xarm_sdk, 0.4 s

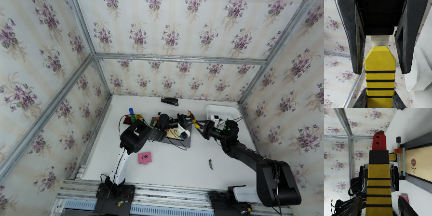R 346 -128 199, 52 83 -19, -6 -18 -98, 47. L 385 -103 193, 19 -97 16, -7 -17 -98, 30. Camera -127 58 889, 65 4 -76, 7 -100 1
right.set_servo_cartesian([346.4, -128.3, 198.6, -100.7, -2.3, -31.5])
right.set_gripper_position(424)
left.set_servo_cartesian([385.4, -102.7, 193.0, -81.0, -5.8, -169.9])
left.set_gripper_position(270)

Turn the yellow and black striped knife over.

right.set_servo_cartesian([347.7, -128.3, 202.1, -100.3, -2.5, -31.8])
right.set_gripper_position(246)
left.set_servo_cartesian([385.3, -102.7, 193.5, -81.0, -5.7, -169.9])
left.set_gripper_position(206)
